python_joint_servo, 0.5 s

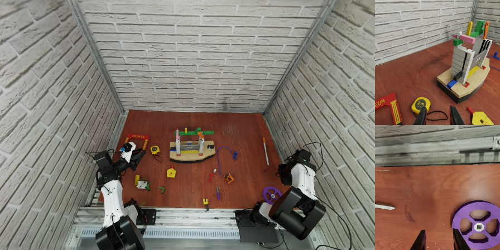R joints -40 71 48 -52 6 50, 178 -478 99, 11 -25 -96, -99 0 -12, 32. L joints 32 52 29 -12 68 33, 267 287 209, 75 -63 -22, -64 -77 0, 26. Camera -107 56 915, 62 -1 -79, 1 -100 2
right.servo_j([-0.692, 1.245, 0.844, -0.913, 0.112, 0.878])
right.gripper.move(0.032)
left.servo_j([0.565, 0.902, 0.501, -0.215, 1.189, 0.582])
left.gripper.move(0.026)

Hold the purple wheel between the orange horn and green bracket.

right.servo_j([-0.697, 1.304, 0.792, -0.939, 0.049, 0.868])
